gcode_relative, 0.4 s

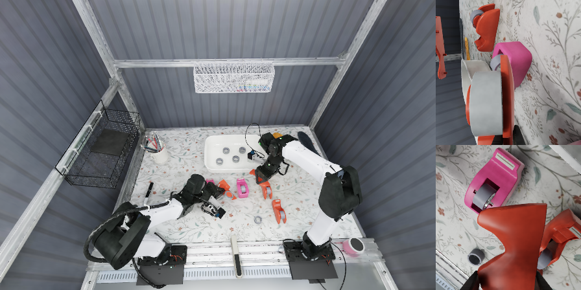R 278 -137 133, -12 24 -96, 60 -75 -27, 46. L 243 49 93, 37 -76 -53, -26 46 -85, 9. Camera -121 66 886, 63 0 -77, -2 -100 -1

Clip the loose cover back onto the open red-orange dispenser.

T1 G91 G1 X-6.2 Y56.5 Z6.9 A4.0 B1.8 C1.3 S0.8
T2 G91 G1 X0.0 Y0.0 Z0.0 A0.0 B0.0 C0.0 S0.0
